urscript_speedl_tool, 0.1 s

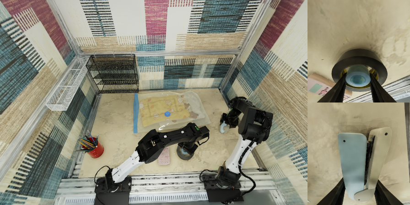R 506 848 483, -1 100 -1, 88 0 -47, 55. L 187 841 304, -2 100 -1, 73 1 -69, 48. Camera 874, -2 77 64, 100 2 0

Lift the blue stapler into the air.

speedl(in_tool([0.000, 0.000, 0.000, 0.00, 0.00, 0.00]), a=5) # right
rq_move(125) # right
speedl(in_tool([0.000, 0.000, 0.000, 0.00, 0.00, 0.00]), a=5) # left
rq_move(140) # left
